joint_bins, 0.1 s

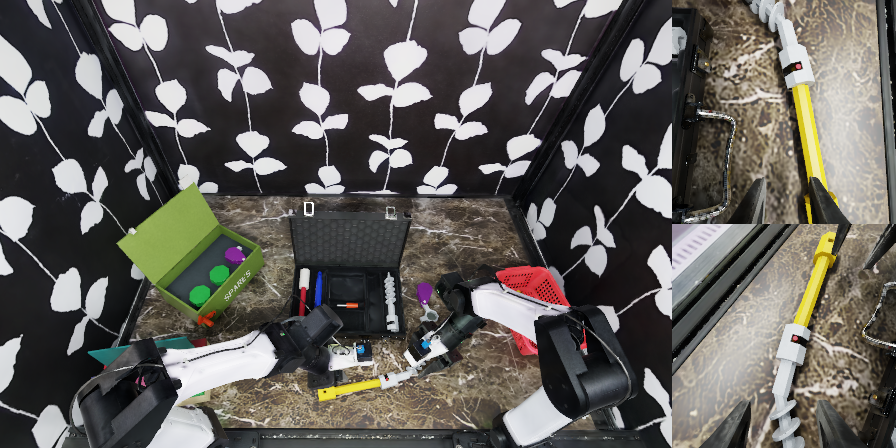R joints 18 93 48 -58 -41 -111, 164 -138 62, -35 59 -73, 85 52 1, 45. L joints -53 80 39 -21 17 31, 148 30 61, 3 -54 -84, -100 -4 -1, 32. Camera -114 51 893, 64 -1 -77, 0 -100 1

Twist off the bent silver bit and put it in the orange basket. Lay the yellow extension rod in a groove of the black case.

128 128 128 128 128 128 129 128 128 128 128 128 128 92
